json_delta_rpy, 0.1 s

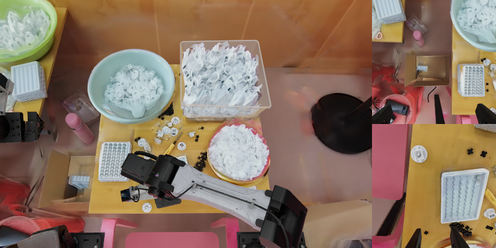R 153 13 122, 6 3 -100, 97 21 7, 34. L 274 360 308, 45 0 -90, 2 -100 1, 95. Camera 8 -32 927, 40 -2 -92, 0 -100 2

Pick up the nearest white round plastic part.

{"right": {"position": {"x": -2.7, "y": 6.5, "z": -8.2}, "rotation": {"roll": -0.8, "pitch": 0.5, "yaw": 2.4}, "grip": 0.35}}
